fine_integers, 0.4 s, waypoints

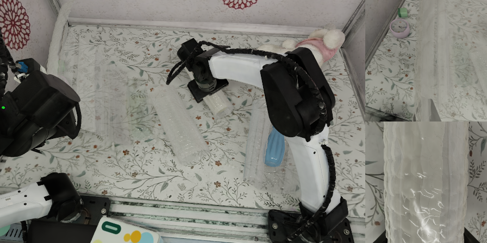R 418 -44 33, 44 -14 -88, 45 -82 36, 67. L 150 290 242, 66 17 -73, 30 -95 5, 5. Camera -121 3 692, 52 4 -85, 8 -100 0
41848,-4431,3287,27055,7772,5791,6706,15039,29022,24203,-28224,-4573,-11259,503

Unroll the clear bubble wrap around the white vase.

42171,-4636,3497,26925,7554,5821,2594,15173,28960,24347,-28218,-4644,-11421,0
